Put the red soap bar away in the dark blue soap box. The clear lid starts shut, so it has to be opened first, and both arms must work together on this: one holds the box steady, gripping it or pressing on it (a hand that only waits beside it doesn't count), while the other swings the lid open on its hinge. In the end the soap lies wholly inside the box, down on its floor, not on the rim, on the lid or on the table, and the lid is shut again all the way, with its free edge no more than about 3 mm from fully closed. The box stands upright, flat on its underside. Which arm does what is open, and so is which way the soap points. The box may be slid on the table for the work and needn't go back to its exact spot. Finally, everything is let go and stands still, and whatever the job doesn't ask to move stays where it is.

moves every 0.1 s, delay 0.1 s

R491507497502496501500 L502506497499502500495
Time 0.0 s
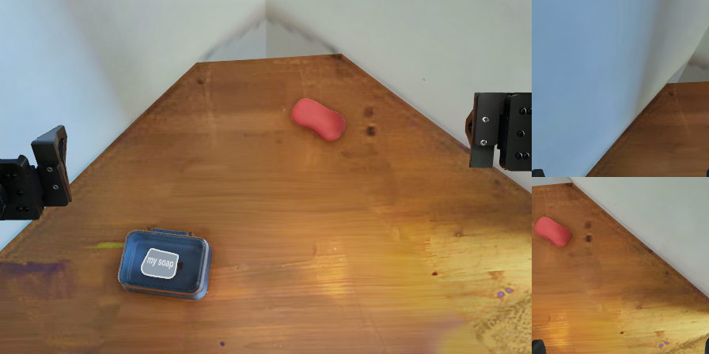C571 R563629309500587549600500500094 L436629308500553585600499501094

R483513495503491503500 L504511493498504501495
R472519491506486505500 L506518488497507501490
R465514491510483508500 L508518485497510502490
R467506494512484509500 L508513485499510501490
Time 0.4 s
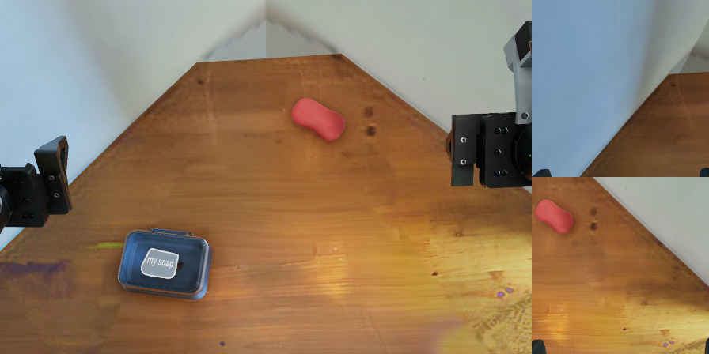C571 R559638307496588547600500507094 L436634307501556583600500499084

R465505497513484510500 L510515485498512502490
R463508498513483510500 L511520483497513502490
R465508497512484509500 L511519484497512502490
R463507497513483510500 L512520483497513502490
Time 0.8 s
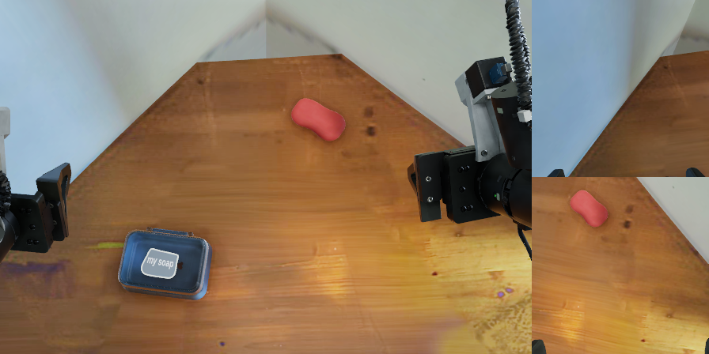C571 R548646303482585550597506525094 L438642302509560580599501489067

R461506498514482511500 L512521483496514503490
R464504497513483510500 L511520484496513502490
R462504497513483510500 L511521483496513503490
R459504497513482511500 L512522481496514502490
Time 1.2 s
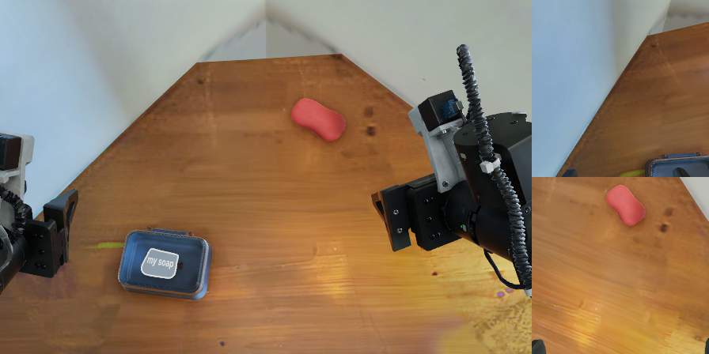C571 R540653301471581551592509539094 L440647298515563577598502480054

R463503497512483511500 L511520482497512502490
R462504496512483512500 L511521482496513502490
R459503496514482513500 L512523481496514502490
R462501495513483512500 L510521483496512502490
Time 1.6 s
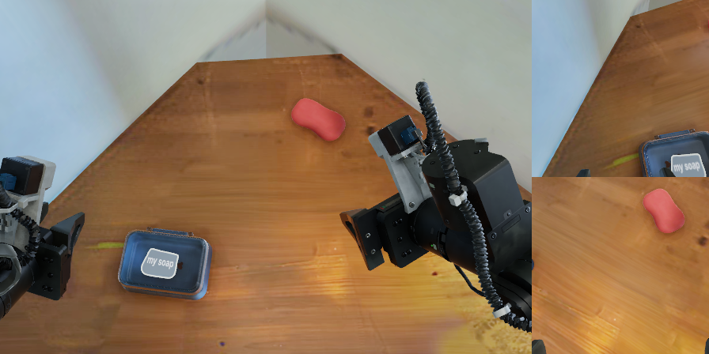C571 R530662298457576549583511555094 L442655293522566572595503468036

R460500496513482513500 L511523481496513503490
R458499497514481514500 L512523481496514502490
R460500496513482513500 L510521482496513502490
R458503494512481512500 L510522482495513502490
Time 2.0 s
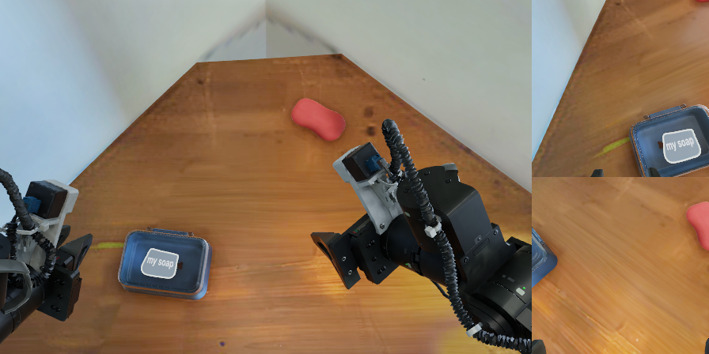C571 R520668295444569546572513568094 L445663288527570566591504458021

R456505494512480512500 L511522481496514502490
R460504495511482512500 L511521482496513502491
R459505494512482512500 L511523480495513502493
R456503493513481514500 L511523480495513502495
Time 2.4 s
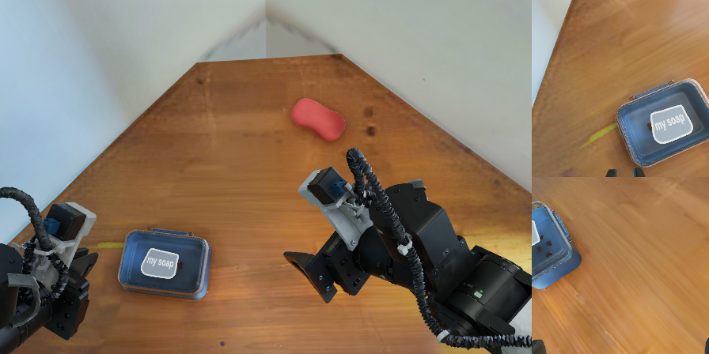C571 R511676293434564540560512579094 L447669283533573560586504449005

R459501493512482513500 L509522482496512502495
R459502492512481513500 L509523481496512502500
R456500492513480515500 L510523480496513502500
R459499491512481514500 L510521482496512501500
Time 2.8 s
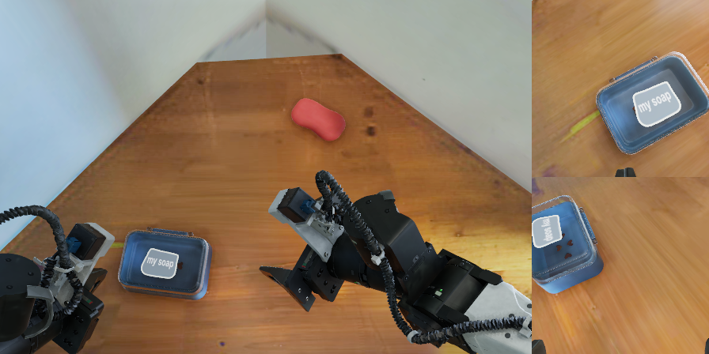C571 R501683291425558532545510589094 L449677278536576553580504440000

R462500490511482514500 L508519484496511501500
R465495491511483514500 L507515486497510501505
R467495492511484513500 L507513487497510500500
R471495491510486512500 L507511488498509500500
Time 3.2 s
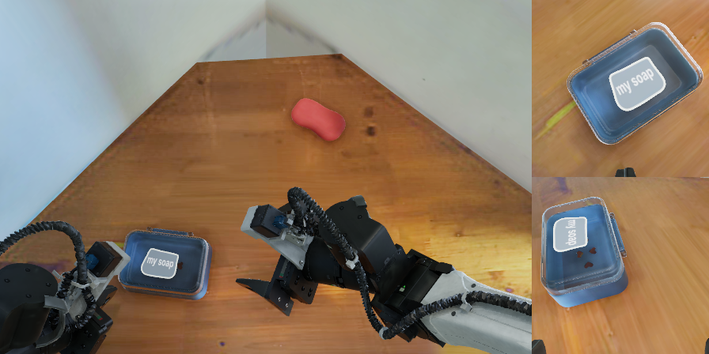C571 R492689289418552523532508595094 L451683274539579547575502434000

R477490493509488511500 L506507491499507500500
R479488494508490510500 L506505492499506499500
R481489495507491509500 L505504493499506499500
R482491495506491508500 L504505494499505499500
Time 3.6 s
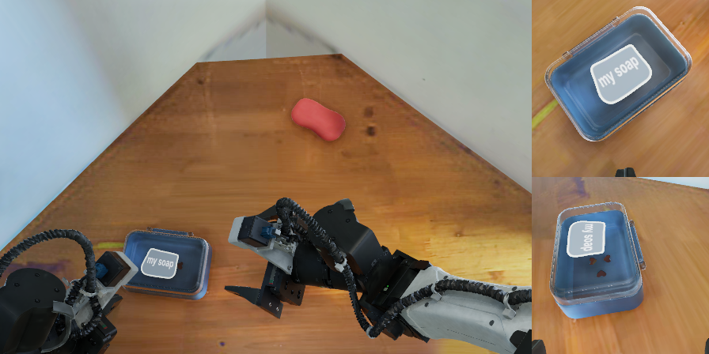C571 R488691288414547519524505597094 L451686272540581544572502431000

R482492495506492508500 L505504494500505499500
R482490496506492508500 L505504494500505499500
R481489497506492508500 L505503495500505499500
R481488497506492508500 L504503496500504499500
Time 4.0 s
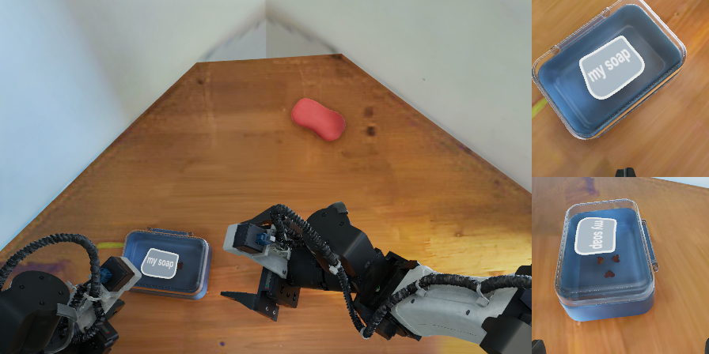C571 R486694286413547515519505598094 L452688271541581541570501429000

R483486499505494508500 L504501497500504499500
R485485499505495507500 L504500497501504499500
R487484499504496507500 L505499498501503498500
R488485499504496506500 L504499498501503498500
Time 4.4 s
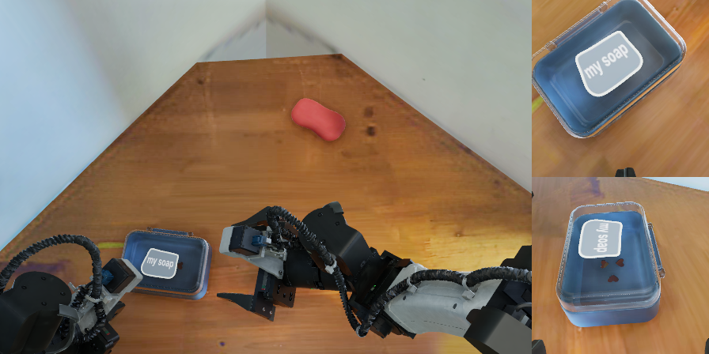C571 R485694286412545514517504598094 L452688270541582541569501428000

R489486499504496506500 L504498499501503498500
R489486499504496506500 L504498499501503498500
R490488499503497505500 L503498499
R494493499502498503500 L502498500
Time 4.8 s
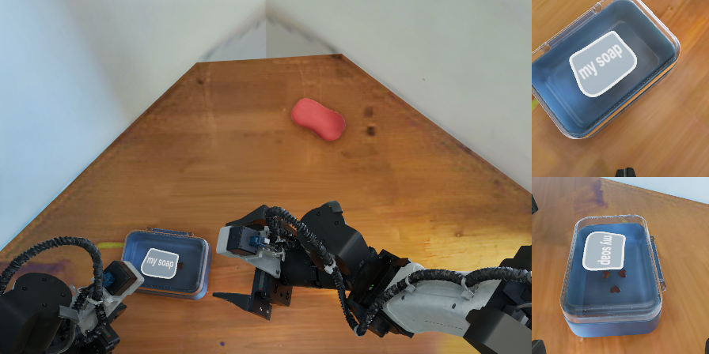C571 R483691286410541513515501599094 L452688270542581540568501427000

R498497500
R500500500
hold
hold
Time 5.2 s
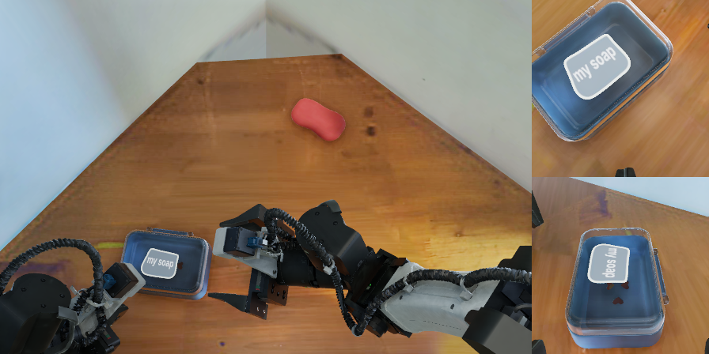C571 R482690286409540512514501599094 L453688270543581539567500426000

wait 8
R496503497500499500500 L501505500
R491505494500498501500 L501509500
R491511494 L501515501500498500500
R493514496 L501517502
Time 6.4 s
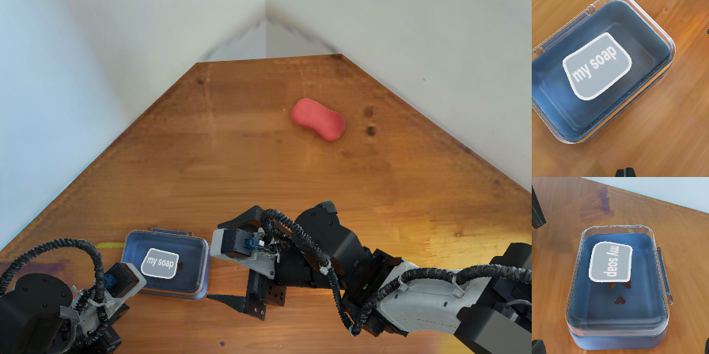C571 R480693285409541510512501599094 L453691270543581539567500426000

R496514500 L502517505
R497511501501500503500 L502516507502497500500
R498504500502500504500 L502509506502497500500
R497499500502500504500 L501507507
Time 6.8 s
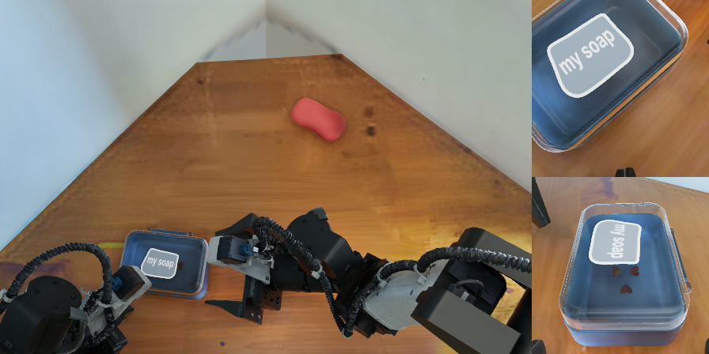C571 R480699285409541510511502599094 L454696270544581539567500426000

R497496500501500503500 L500507508
R496500499 L499509508
R495503499 L498509507
R495504499 L498505507
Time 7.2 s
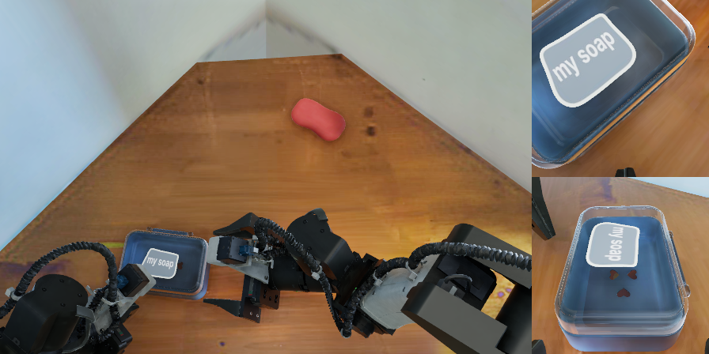C571 R479699285409540510511501599094 L454698271544581540568500426000

R495504499 L499503505
R494503499 L499502503
R493503499 L498502501
R494502500 L498503500
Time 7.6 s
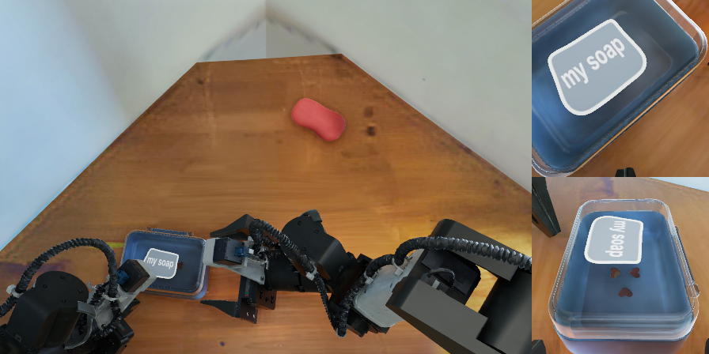C571 R478701285409540509510501599094 L454698273544580541568500427000

R497500501 L498503500
R498499501 L498503500
R499498501 L498502500
hold
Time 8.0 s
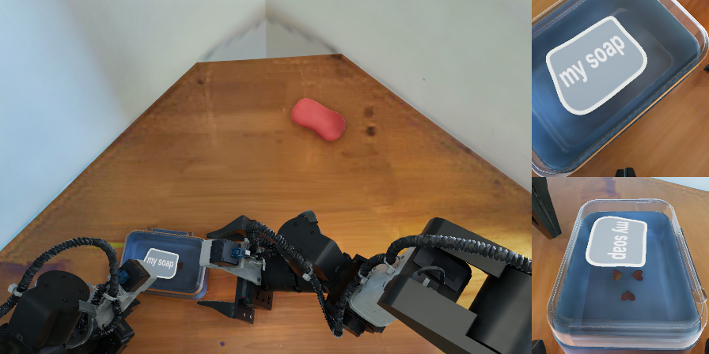C571 R477701285408539509510501600094 L454699272543581540568500427000

hold
hold
hold
hold
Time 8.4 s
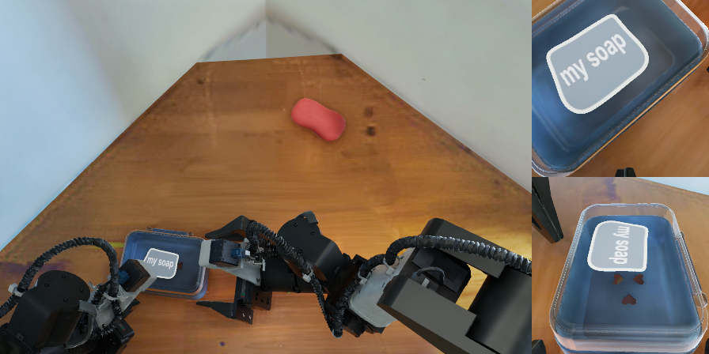C571 R476701285408538509510501600094 L454699273543581541568500427000

R501502501
R501502500
R501502500
R500504499
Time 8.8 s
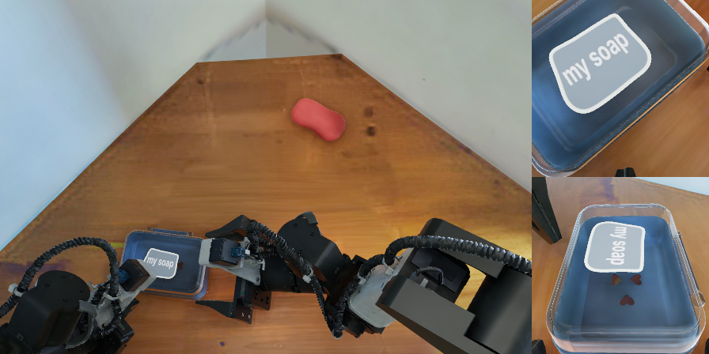C571 R476701285408538510511501599094 L454699273542581541569501427000

R500507499
R500509499
R500509500
R499504501
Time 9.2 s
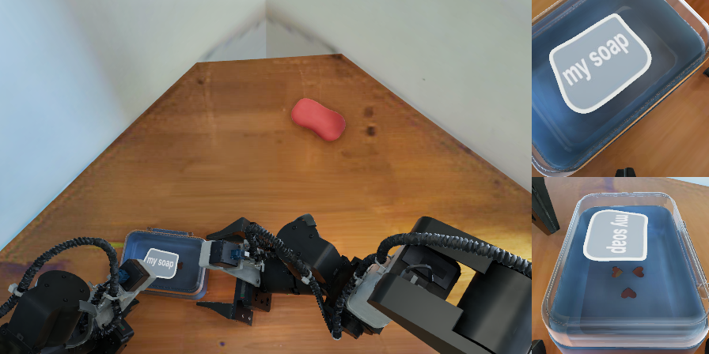C571 R476703285409539510511502599094 L454699273542581541569501427000

hold
hold
hold
hold
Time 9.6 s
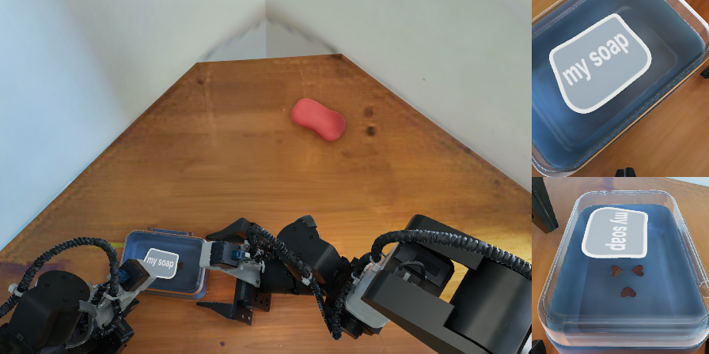C571 R476704285408538510511501599094 L454699273542581541569501427000

R500501500500500500495 L500500501
R500501500500500500495 L500501502
R500501500500500500490 L500500504
R500501500500500500490 L501499506
R500500500500500500490 L501496510
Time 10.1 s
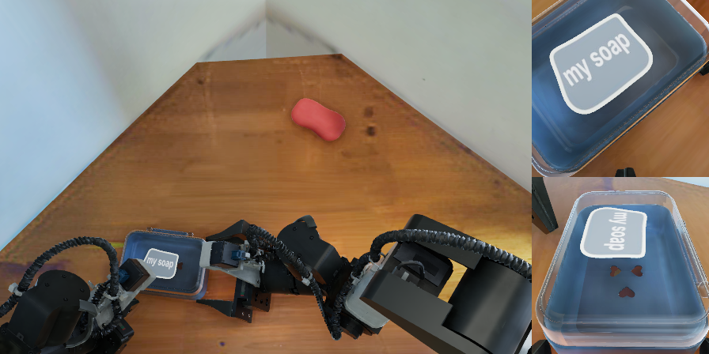C571 R476704285408538510511501599088 L453699273541581541569501428000

R500500500500500500495 L503492512
R500500500500500500495 L505485513501503498500
R500500500500500500495 L508477514503504496500
R500500500500500500505 L511469516504504495500
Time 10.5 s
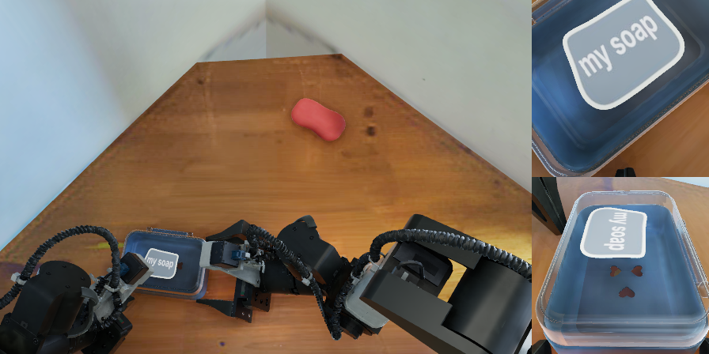C571 R476704285408538510511501599087 L451700275538584540571502429000

L511467515503504495500
L510467515502504496500
R500501498 L508466517501503496500
R500501497 L509463521502503497500
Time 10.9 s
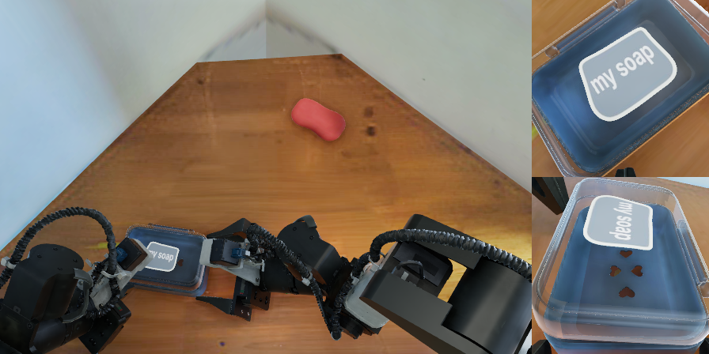C571 R476704286408538513514501599087 L453694279539583539570501428000

R500501496 L509461524503503497500
R500501494500496500500 L509461530504503497500
R500501493500496500500 L509463534504502496500
R500501492500496500500 L508467540504502496500
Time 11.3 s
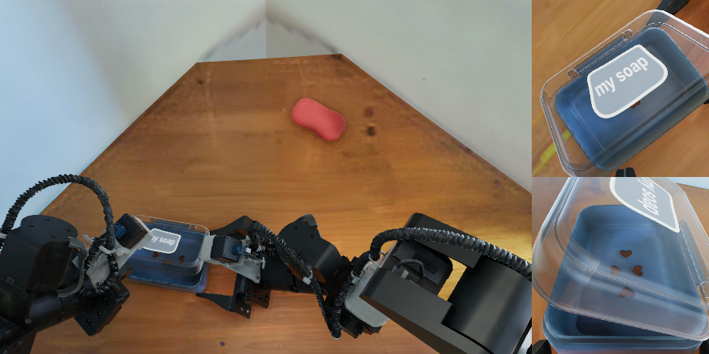C571 R476704287409538515516501599087 L454685284540584538569500428000

R499501491500495499500 L508471544505502497500
R499501490500495499500 L507479545505502498500
R499501490500495500500 L506487542505502499500
R499501490500495500500 L504495536503502499500
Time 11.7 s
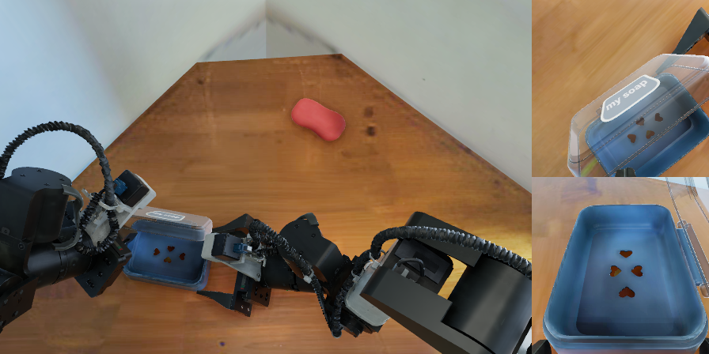C571 R476704286408538512513501599087 L457679296542582539569500428000

R500501497 L502496522
R504501511500505499500 L502480518505502498500
R504501515500508499500 L502473515506502497500
R503500514500507499500 L500474511505502497500
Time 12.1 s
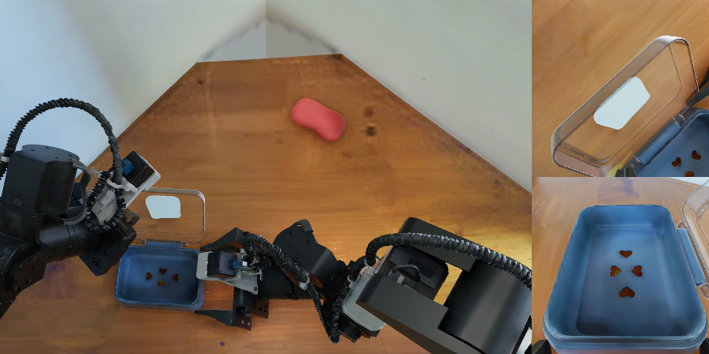C571 R475704281407537504505501600087 L456681300540584538569500428000

R503501513500507499500 L499479506502502497500
R503500512500506499500 L499482501500503498500
R503500511500506499500 L500482499500503497500
R502500508500505499500 L501481499500503497500
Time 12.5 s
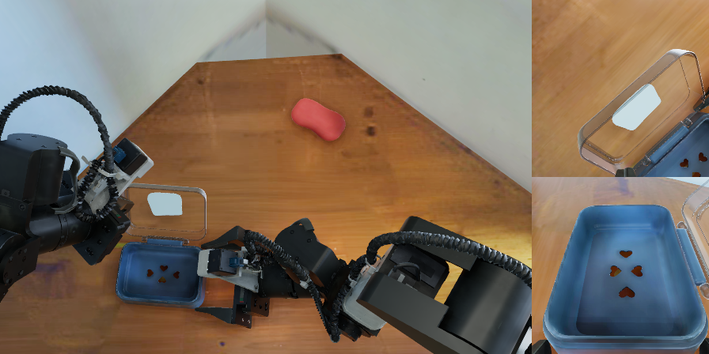C571 R475704283407537506507501600087 L454677303539582541570502429000

R501500505500503499500 L501482498499503497500
R501500503 L502483498500503497500
R501500502 L503485498500503497500
R501501502 L504488497500503497500
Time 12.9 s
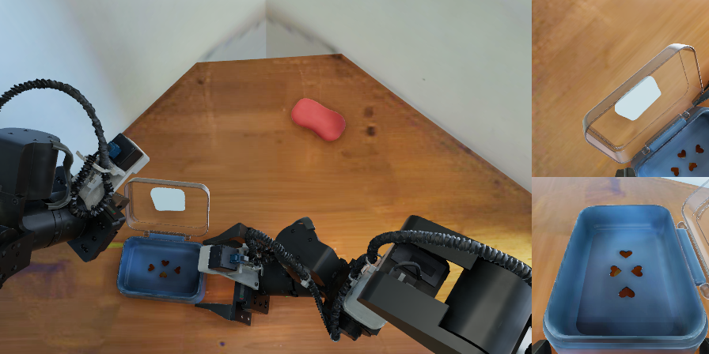C571 R475704283408537508509501600087 L453675303539583541570503428000

L504488498500503496500
L504488498500503496500
L504488498500502496500
L504489499500502497500
